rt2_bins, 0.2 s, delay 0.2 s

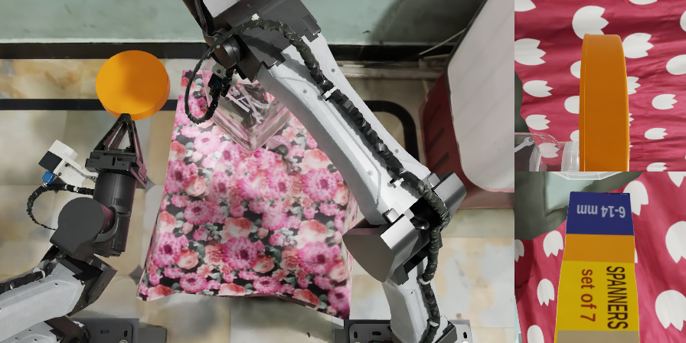R 450 -50 377, 72 -24 -66, 51 82 26, 37. L 323 171 273, 100 -8 2, -2 -1 100, 19. Camera 32 -37 919, 32 1 -95, 0 -100 -1

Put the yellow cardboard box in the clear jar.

0 128 129 128 128 128 128 184 128 128 128 128 128 128 255
